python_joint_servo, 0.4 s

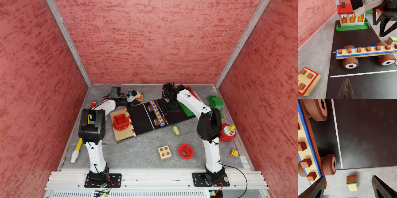R joints 27 125 114 -74 1 12, 398 -103 99, 9 2 -100, 27 -96 0, 75. L joints -5 115 79 -12 57 47, 460 117 128, 28 -87 -41, -96 -28 -5, 0. Camera -119 58 886, 63 -1 -78, -1 -100 1
right.servo_j([0.474, 2.186, 1.995, -1.289, 0.013, 0.201])
right.gripper.move(0.075)
left.servo_j([-0.090, 2.013, 1.376, -0.205, 0.992, 0.816])
left.gripper.move(0.000)

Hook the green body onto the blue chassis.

right.servo_j([0.340, 2.006, 1.818, -1.168, 0.036, 0.116])
